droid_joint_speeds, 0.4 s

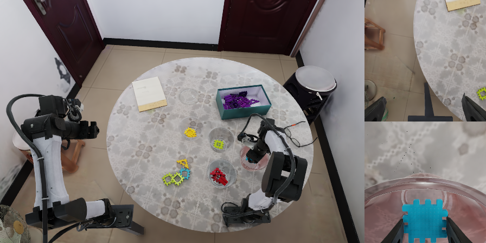R joints -17 91 58 -56 -2 -61, 254 -382 66, 3 3 -100, 69 -72 -1, 50. L joints 13 77 99 -85 7 10, 271 356 319, 47 -1 -88, 2 -100 3, 92. Camera -136 -34 980, 56 0 -83, -2 -100 -2

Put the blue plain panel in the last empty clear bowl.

[-0.01, 0.04, -0.08, 0.12, 0.01, -0.02, 0.59, 0.00, 0.00, 0.00, 0.00, 0.00, 0.00, 0.00]
